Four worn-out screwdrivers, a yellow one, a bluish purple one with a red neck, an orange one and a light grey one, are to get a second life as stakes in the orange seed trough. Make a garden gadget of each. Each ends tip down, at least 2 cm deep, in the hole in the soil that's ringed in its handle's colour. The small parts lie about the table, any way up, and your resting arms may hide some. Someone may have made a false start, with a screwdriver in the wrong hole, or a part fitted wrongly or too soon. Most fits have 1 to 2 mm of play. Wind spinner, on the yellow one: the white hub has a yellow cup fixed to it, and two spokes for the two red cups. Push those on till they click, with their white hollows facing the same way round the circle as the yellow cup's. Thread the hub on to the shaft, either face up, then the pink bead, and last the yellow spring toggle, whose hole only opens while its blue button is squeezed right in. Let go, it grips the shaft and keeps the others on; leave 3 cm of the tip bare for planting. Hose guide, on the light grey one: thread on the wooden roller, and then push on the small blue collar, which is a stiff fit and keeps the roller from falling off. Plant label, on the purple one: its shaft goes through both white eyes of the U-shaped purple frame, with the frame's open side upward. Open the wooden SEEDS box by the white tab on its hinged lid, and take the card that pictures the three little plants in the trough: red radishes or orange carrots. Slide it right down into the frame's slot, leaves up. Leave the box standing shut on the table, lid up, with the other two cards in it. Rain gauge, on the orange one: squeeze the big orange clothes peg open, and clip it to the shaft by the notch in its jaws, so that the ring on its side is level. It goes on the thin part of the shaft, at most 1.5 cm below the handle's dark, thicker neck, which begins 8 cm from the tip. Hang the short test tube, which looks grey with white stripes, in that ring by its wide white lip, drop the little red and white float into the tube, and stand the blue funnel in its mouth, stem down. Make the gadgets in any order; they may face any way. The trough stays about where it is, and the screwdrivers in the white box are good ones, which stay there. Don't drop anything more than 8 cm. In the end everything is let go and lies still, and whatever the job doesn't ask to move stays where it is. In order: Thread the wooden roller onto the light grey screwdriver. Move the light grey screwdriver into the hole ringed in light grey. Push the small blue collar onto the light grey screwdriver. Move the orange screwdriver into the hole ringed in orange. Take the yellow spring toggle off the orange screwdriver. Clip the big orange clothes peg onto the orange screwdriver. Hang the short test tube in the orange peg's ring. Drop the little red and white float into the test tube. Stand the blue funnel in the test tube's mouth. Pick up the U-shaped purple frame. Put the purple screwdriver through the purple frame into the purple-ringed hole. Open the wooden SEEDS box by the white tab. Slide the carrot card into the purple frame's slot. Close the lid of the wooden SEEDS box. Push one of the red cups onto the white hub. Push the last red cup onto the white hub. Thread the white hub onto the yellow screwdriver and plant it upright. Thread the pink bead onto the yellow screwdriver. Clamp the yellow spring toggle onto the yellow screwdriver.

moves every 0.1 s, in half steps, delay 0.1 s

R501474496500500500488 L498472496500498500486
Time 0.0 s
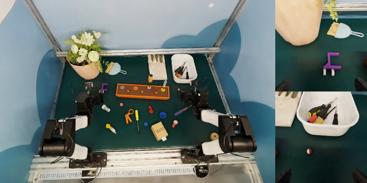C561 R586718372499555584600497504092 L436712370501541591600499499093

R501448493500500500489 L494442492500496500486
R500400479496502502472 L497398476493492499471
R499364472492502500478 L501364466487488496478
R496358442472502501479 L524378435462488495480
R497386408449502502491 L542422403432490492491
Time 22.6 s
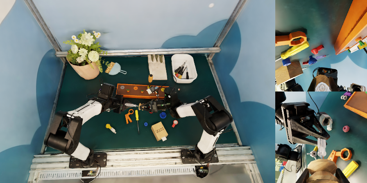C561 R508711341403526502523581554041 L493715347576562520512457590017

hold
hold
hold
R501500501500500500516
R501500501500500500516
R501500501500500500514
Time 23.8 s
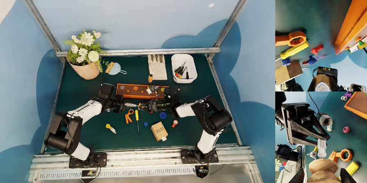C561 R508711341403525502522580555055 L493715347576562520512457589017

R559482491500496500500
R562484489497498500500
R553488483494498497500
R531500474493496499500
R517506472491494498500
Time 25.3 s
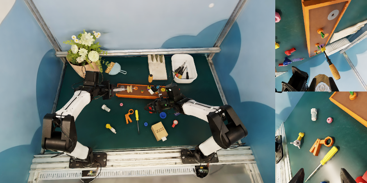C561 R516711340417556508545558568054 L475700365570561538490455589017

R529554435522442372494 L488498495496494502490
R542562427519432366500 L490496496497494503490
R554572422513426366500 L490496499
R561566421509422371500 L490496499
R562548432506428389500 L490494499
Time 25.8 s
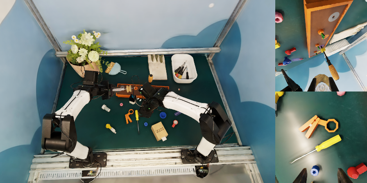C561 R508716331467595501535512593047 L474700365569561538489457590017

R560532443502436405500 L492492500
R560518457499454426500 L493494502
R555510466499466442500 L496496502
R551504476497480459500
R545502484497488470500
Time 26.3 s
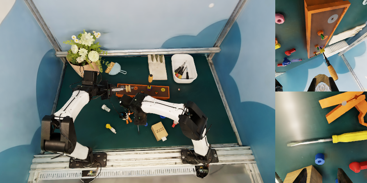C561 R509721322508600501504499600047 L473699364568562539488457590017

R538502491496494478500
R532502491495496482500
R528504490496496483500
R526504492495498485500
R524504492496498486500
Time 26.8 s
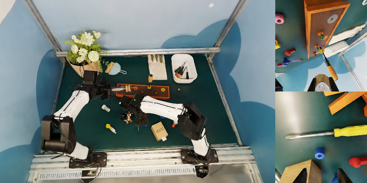C561 R512721322514599501501498600047 L473699364568562539488457590017

R517502494497498489500
R510500495
R503498497
hold
hold
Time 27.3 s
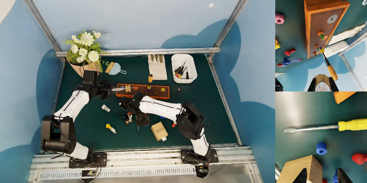C561 R515721321520598500500500600047 L473699364568562539488457590017

hold
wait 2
R501526501500498503500
R506552500500496503500
R508572500
R510578501
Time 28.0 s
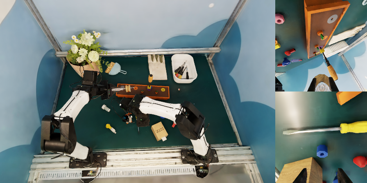C561 R516725320520598500499500600047 L473699364568562539488457590017

R502562507
R498546509503500506500
R496528507503500506500
R497518506
R502514504
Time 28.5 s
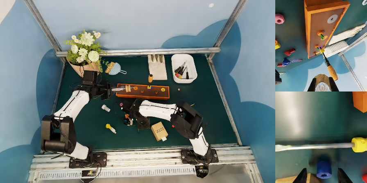C561 R516733320520598500497500600047 L473699364568562539488457590017

R506512503
R507512501
R507512501
R506510500
R504506501
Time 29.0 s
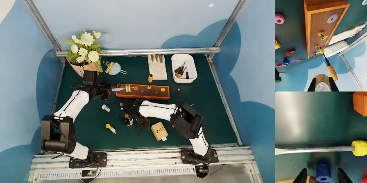C561 R516734320519598501497500600047 L473699364568562539488457590017

hold
hold
hold
hold
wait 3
R501500499500500500460
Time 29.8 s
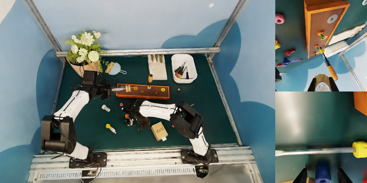C561 R516735320519598501497500600047 L473699364568562539488457590017

R501500499500500500460
R500498500500500500473
R499498499500500500481
R499498499500500500481
R499498499500500500481
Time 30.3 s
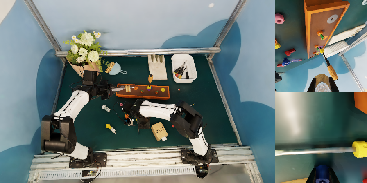C561 R517735321519598501497500600020 L473699364568562539488457590017

R500490497
R498480496
R498460496
R498438496
R496430499
R493430502
R494442500
R496456499
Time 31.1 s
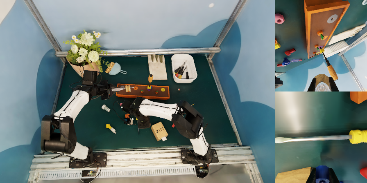C561 R517730320522598500497501600020 L473699364568562539488457590017

R494464500
R493468502503500506490
R492468503505500507490
R489468503505500507490
R489472503505500507490
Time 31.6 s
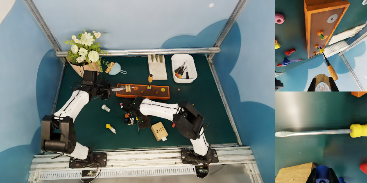C561 R518728320522598499497501600020 L473699364568562539488457590017

R492480503
R499492501
hold
R501504499
R501504499
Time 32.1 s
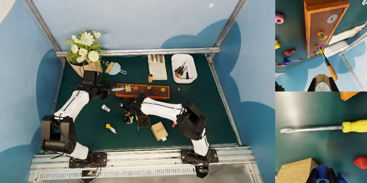C561 R517725321519598501497500600020 L473699364568562539488457590017

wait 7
R489476488489512512490 L497510473505502494490
R478448477477526525490 L495518446511502491490
R464392481466546550490 L484538402519502488490
R454340494458564570490 L477546377526502486490
R448318510451578590490 L476542386531500487490
R447320514444582600490 L479534408533500490490
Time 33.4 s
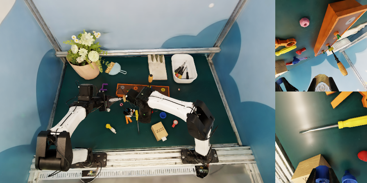C561 R513711321495599487519514597020 L469706348571556544484452586017

R450358519439574606490 L487518443531500493490
R448390528439564612490 L490514461524500495490
R448440537446546607490 L496506480515502498490
R446462548458532605490 L498504490508502500490
R445498555480520593490 L503506494
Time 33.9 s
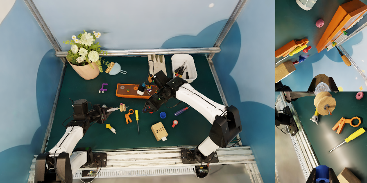C561 R511692327434571476541561567020 L466709337572546552480442579017

R449520559495512582490 L501508493
R443516551510504563490 L502510491
R437510546515500549490 L502510491
R429498533517496537490 L502510491
R427490521517494529490 L501508493
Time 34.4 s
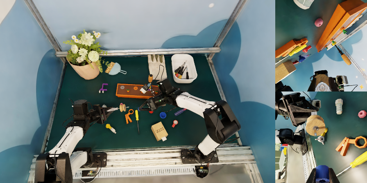C561 R505702334412543481526578557020 L466709337572545552480441578017

R432488506515490522490 L501504496
R443488503514490518490
R462488509511494515490
R474486514511496512490
R481486515509498511490
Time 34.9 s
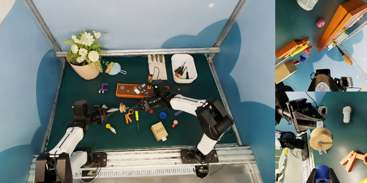C561 R497703334409537480519578560020 L466710337572545552481441578017

R482488514509496511490
R484488512509496511490
R485490511508496510490
R486490509506496508490
R490488505505496507490
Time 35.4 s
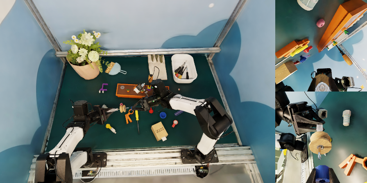C561 R495702335409536481517577562020 L466710337572545552481441578017

R494490500504496504490
R497494497
hold
hold
R501504499
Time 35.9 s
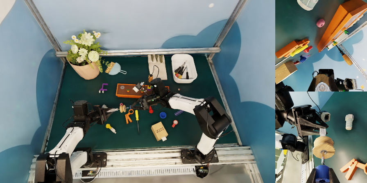C561 R494701336408534480514576563020 L466710337572545552481441578017

R501504499
R501504499
R501504499
hold
hold
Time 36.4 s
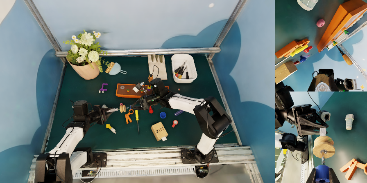C561 R494701335408534480514576564020 L466710337572545552481441578017

hold
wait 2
R496502502
R489504503
R489504503
R492504503
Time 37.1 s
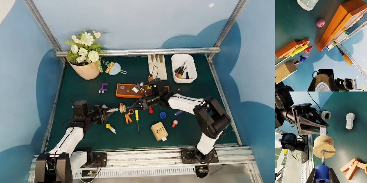C561 R494701335408534479514576564020 L466710337572545552481441578017

R497502506
R499500507
R499500507
R499500507
R499500507
R500502506
R502502504
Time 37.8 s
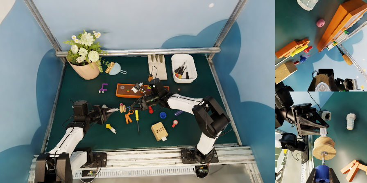C561 R493701335408534479514576564020 L466710337572545552481441578017

hold
hold
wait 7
R497504500
R493506502497502500490
R487508502
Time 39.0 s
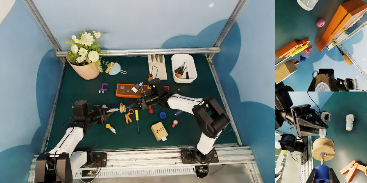C561 R493701335408534480514576564020 L466710337572545552481441578017

R483508501
R479504497
R473504497503500500490
R480502498
R483500501 L501496501
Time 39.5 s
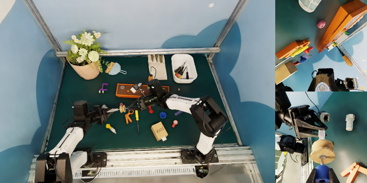C561 R491703335408534480515577562020 L466711337572546552481441578017

R486498501 L503494503
R486498501 L503494503
R487498499 L503494503
R487496499 L503494503
R489496501 L503494503
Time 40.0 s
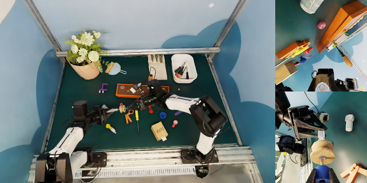C561 R490703335408534481515576563020 L465711337571546553480441579017

R492496500 L503494503
R499496501 L501496501
R501496501 L501496501
R501496501 L501496501
R501496501 L501496501
R501496501 L501496501
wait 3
R487504502
R472510501497502500490
R462512500499500501490
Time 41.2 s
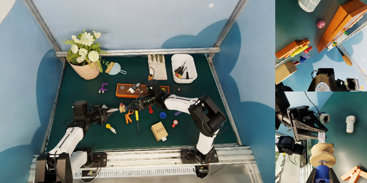C561 R488703335408534480515576563020 L466710337572545553480441578017

R459514498
R473512500
R486510501
R493508502
R496508502
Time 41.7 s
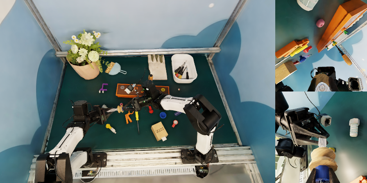C561 R483704335408533480514577563020 L466710337572545553480441578017

R496508502
R496508502
R496508502
R499508501
R499506501
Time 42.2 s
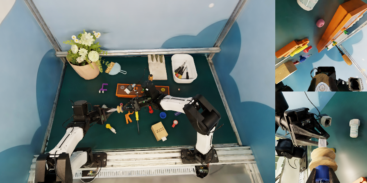C561 R482704335408533480514576563020 L466710337572545552480441578017

R501504501
R501504501
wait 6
R501502501501500499515
R501502501501500499515
R501502501501500499514
R501496496 L496502502
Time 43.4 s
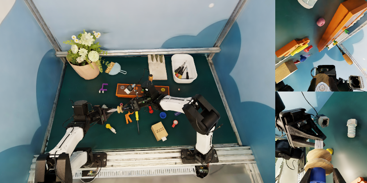C561 R482705336408534481516576563034 L466710336573545552481441578017

R501496496 L494502503
R501496496 L496502502
R501496496 L496502502
R511490497502494504500 L497502503
R522484496502492507500 L497502503
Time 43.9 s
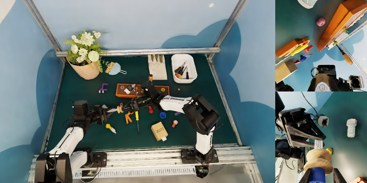C561 R482705335408535481516575564035 L466710336573545552481441578017

R541478502500494506500
R557470506
R560468508499500501500
R557472506
R537480495
